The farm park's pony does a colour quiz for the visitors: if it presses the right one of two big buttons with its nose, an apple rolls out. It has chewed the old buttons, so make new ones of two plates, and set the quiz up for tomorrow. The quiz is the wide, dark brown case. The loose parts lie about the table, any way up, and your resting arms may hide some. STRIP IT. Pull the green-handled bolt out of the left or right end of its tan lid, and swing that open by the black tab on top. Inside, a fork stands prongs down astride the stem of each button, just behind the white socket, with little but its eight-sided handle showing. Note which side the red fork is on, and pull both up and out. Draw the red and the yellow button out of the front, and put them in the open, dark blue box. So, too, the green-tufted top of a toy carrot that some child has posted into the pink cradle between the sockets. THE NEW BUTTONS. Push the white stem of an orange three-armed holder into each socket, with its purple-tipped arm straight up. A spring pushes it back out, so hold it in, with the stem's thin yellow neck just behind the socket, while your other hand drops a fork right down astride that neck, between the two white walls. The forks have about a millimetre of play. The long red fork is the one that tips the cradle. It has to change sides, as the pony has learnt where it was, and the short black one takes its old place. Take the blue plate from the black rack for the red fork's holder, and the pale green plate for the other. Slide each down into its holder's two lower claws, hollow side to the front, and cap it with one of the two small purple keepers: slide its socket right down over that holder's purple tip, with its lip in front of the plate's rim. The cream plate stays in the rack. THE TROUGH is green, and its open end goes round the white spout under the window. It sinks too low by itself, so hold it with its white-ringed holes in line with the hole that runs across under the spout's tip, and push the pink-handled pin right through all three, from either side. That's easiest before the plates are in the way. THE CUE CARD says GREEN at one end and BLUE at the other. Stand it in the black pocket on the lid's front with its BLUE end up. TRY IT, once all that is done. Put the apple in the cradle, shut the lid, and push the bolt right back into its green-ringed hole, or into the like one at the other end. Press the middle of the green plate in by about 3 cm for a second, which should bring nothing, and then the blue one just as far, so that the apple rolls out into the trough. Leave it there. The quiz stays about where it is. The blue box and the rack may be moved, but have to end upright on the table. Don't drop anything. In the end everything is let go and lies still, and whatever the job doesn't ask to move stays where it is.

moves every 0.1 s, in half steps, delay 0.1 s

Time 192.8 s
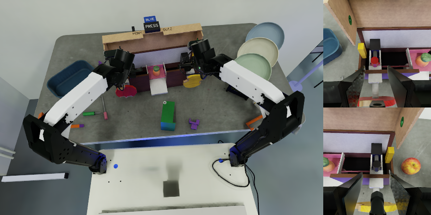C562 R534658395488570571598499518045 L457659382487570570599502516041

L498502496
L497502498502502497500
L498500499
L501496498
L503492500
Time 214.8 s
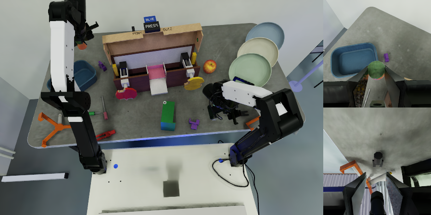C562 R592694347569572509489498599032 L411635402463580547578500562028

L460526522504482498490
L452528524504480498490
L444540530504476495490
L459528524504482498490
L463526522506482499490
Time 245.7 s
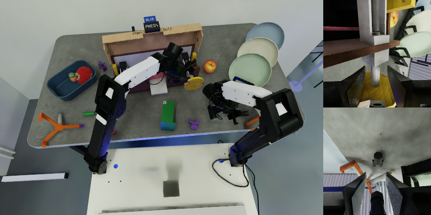C562 R592694347569572509489498599032 L539677386570569518568428510038

L500506500497500500495
L500506500497500500495
L498508499497500500495
L498506499497500500495
L498504499497500500495
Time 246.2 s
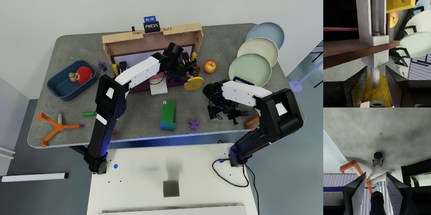C562 R592694347569572509489498599032 L540677387570569519568428510031

L498504499497500500495
L500502500500500500495
L500498500500500500495
L500498500501500498495
L500498500500500500495
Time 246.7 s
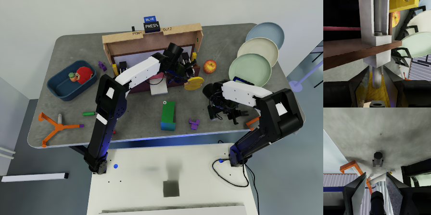C562 R592694347569572509489498599032 L539678386570569518569428511023

L500498500500500500495
L500496500500500500495
L500500500500500500495
L500500500500500500495
L500500500500500500495
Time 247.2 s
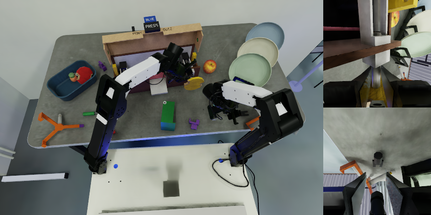C562 R592694347569572509489498599032 L539677387570569518569428510016

L500500500500500500495
L500500500500500500495
L500500500500500500508
hold
hold
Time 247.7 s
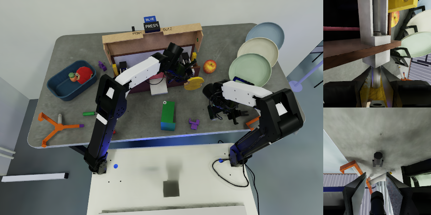C562 R592694347569572509489498599032 L539677387570569518569428510016

hold
L499502494
L501500488
L502500484
L504502478
L505502481
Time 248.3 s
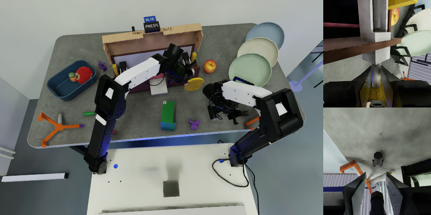C562 R592694347569572509489498599032 L540677384570569518568428510016

L503500487
L503500487
L502500484
L503500482
L503500482
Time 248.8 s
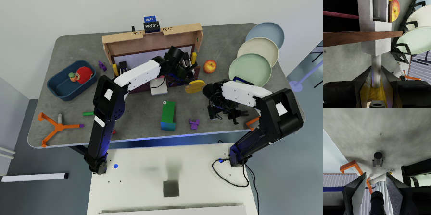C562 R592694347569572509489498599032 L540677381570569517568428510016

L503500482
L503500487
L503498487
L501498486
L503500482
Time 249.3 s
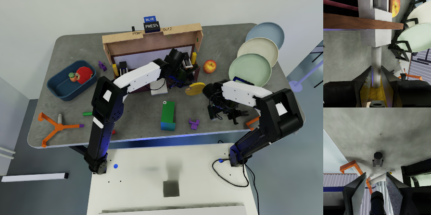C562 R592694347569572509489498599032 L541678378570569517568428510016

L503498482
L502498484
L501498488
L503496490
L503496490
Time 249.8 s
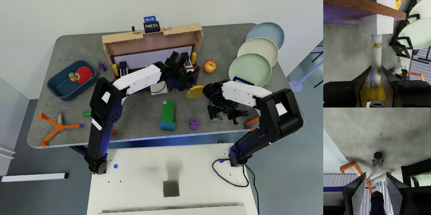C562 R592694347569572509489498599032 L541678375570570517569428511016

L504494485
L507490485
L508488486
L506490492
L504492498
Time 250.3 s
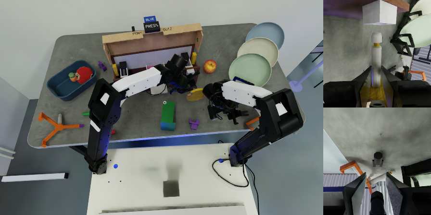C562 R592694347569572509489498599032 L542679371569570517569429511016

L503490502
L503490502
L504490501
L504492501
L503494500
hold
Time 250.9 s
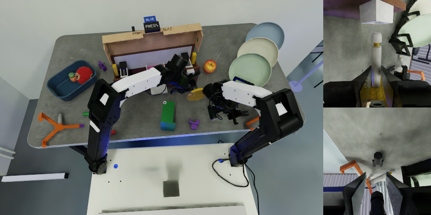C562 R592694347569572509489498599032 L542678371570569518569428511016

hold
L468480493510502513490
L436462489519506525490
L419458491522506527490
L418470498521506526490
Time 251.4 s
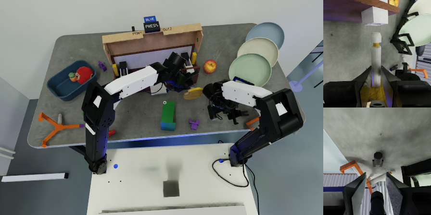C562 R592694347569572509489498599033 L534670370564573523575434502016

L419482501517506523490
L444490500512504517490
L443488502512504514490
L435488503512504514490
L421482505515504517490
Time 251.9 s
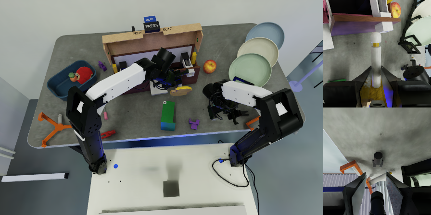C562 R592694347569572509489498599033 L519666370555578530583444494016

L442486506511502511490
L443492502510504513490
L433496502510504513490
L419490504513502515490
L442492503510502510490
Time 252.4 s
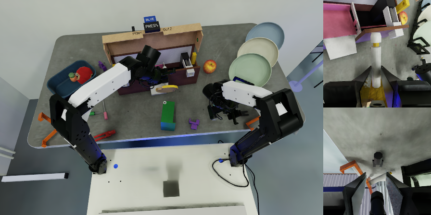C562 R592694347569572509489498599033 L503662371549579537587452487016

L442496501509502512490
L431500498509504514490
L418498498512504517490
L443498499509504512490
L444504497506504515490
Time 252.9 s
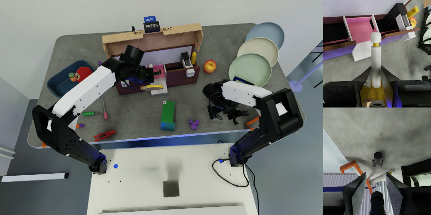C562 R592694347569572509489498599033 L488661371542580543591461483016

L434506495507506518490
L418506492507506520490
L442504493503506515490
L443510492501508518490
L434514490500512523490
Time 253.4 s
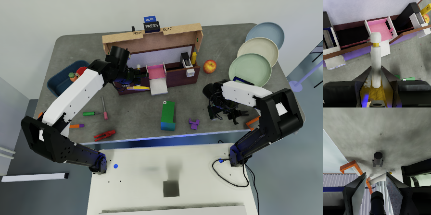C562 R592694347569572509489498599033 L474662370534582545594473478016

L421516488499512527490
L444512490498510519490
L444514490494512521490
L434514490493514525490
L430514489493514525490
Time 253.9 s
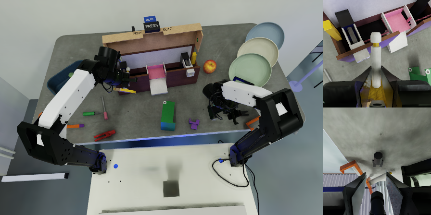C562 R592694347569572509489498599033 L458664369523588542595489472016

L429512491491516528490
L425512493488516531490
L439510494489514527490
L436510494488516526490
L430508497485518526490
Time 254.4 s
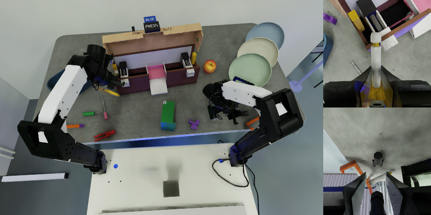C562 R592694347569572509489498599033 L443667368508594534592506462016

L437506497487514523490
L438506495486514522490
L431504498485516523490
L428504498485516523490
L427502500486516522490
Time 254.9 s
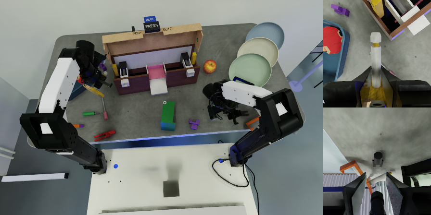C562 R592694347569572509489498599033 L425667368493596525586519452016

L428500502485516519490
L422500503485516519490
L447502500489512511490
L448502503490510510490
L438500508491512508490
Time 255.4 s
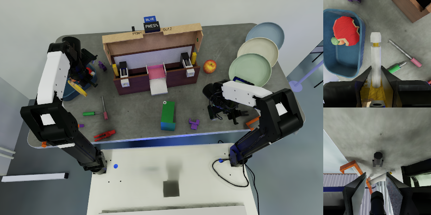C562 R592694347569572509489498599033 L410667370483596520578526443016

L424502510493512510490
L446502504494508508490
L451504511494508505490
L444508520494510505490
L430512522494510505490
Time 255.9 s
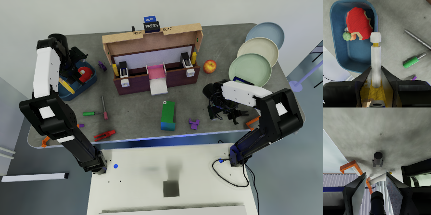C562 R592694347569572509489498599033 L394667374477596518573529438016

L451510515495508504490
L457516523493506502490
L456526532492506501490
L445538536489506501490
L463528522492506501490
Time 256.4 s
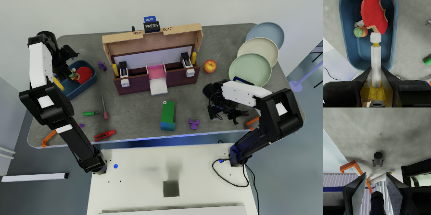C562 R592694347569572509489498599033 L381671381474595515569529434016

L475536523490506500490
L477548533488506499490
L472564539484504498490
L483546519487502497490
L495544504491502498490
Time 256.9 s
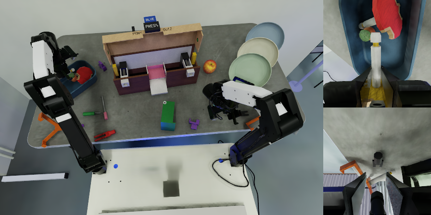C562 R592694347569572509489498599033 L375681389474596509566525430016

L498546499
L499554502
L499538502
L501536498
L502534497
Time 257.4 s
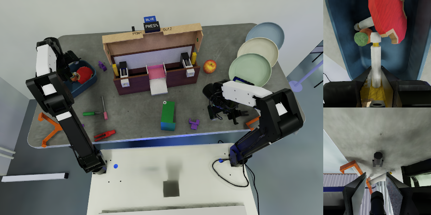C562 R592694347569572509489498599033 L374688390473596509566525429016

L504534495
L502528497
L502524497
L504526495
L504528495
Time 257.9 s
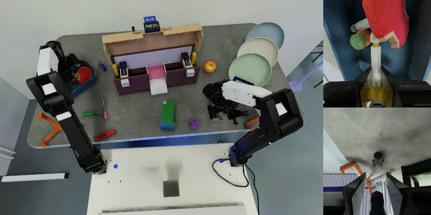C562 R592694347569572509489498599033 L374693390473596509566525429016

L504528495
L504520495
L504514495
L504512495
L504512495495500496519
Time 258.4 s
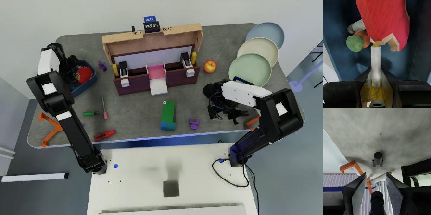C562 R592694347569572509489498599033 L374695390473596509566525429016

L504510495495500496519
L505510494495500496515
L503508492
L502506494
L502504497
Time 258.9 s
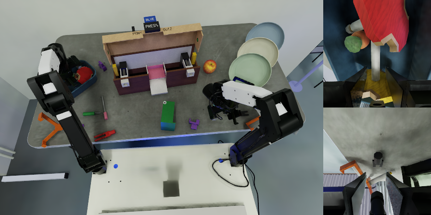C562 R592694347569572509489498599033 L374696389474596508566524429034

L501504498
hold
hold
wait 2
R473502492500502513506 L508470496
R447502487501502526506 L518442493
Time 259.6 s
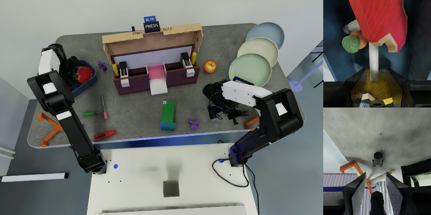C562 R591694346568573509489498599035 L375696389474596507566523429034

R439502484500504530500 L520432493
R436500481501506531505 L515454497
R429500478500506536505 L505484496
R442500481500506530500 L502496497
R439500481500506530506 L500496500
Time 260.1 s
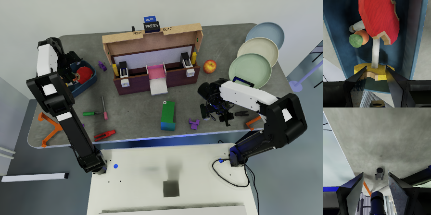C562 R576694343547588508492495600042 L377687388475596507565522428034

R430500479502506534506
R438500483501506531500
R437498484501506531506
R427498484502506534506
R435496486501506531500
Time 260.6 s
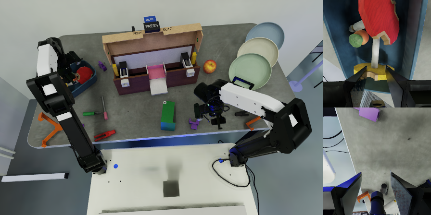C562 R562693338527596507497494600051 L377687388475597507566522428034

R433496486500506533506
R425494486502506537505
R433496486503506532500
R431494488502506534500
R425494483500506536500
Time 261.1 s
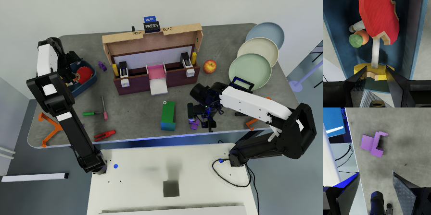C562 R548692335505600507501493600056 L377687388475596507566522428034

R433494486500506533500
R433494486500506533500
R425492486499506537500
R433492489500504533500
R436490491500506533500
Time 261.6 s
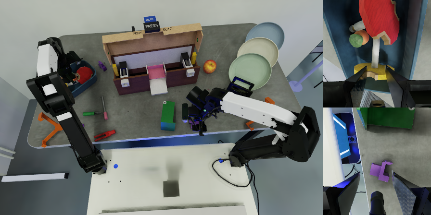C562 R533691331481598506506495600056 L377687388474596507566523428034

R439490491501506531500
R439490491500504530500
R454492495499502524500
R462492496500502523500
R465492496500502520500
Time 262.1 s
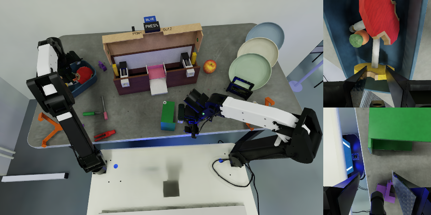C562 R524691328465593507510497599056 L377687388474596507566523428034

R464490498501502518500
R468492498501502518500
R473494499501502516500
R473492499501502516500
R473490499501502516500
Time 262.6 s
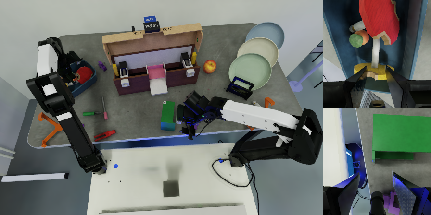C562 R519691327457590507511498599056 L377687388474596507566523428034

R476492499501502516500
R480492500501500511500
R486492502501500508500
R489492501501500506500
R490492503
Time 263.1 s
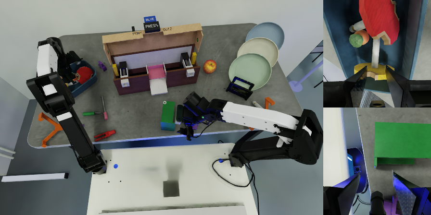C562 R517690327453588507512498599056 L377687388474596507566523428034

R490492503
R490492503
R490494503
R493496502
hold
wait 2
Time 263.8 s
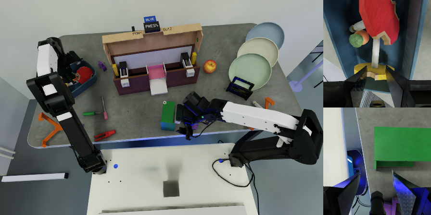C562 R516690327451587508512498599056 L377687388474596507566523428034

R488516499499498502474
R480530497499498502474
R480534497499500502484
R488520499
R492516501500500500494
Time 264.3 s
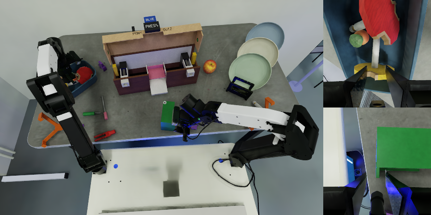C562 R513694327450586506511499599031 L377687388474596507566523428034

R492518501501500498494
R492520501
R493518502
R496518505
R496518505
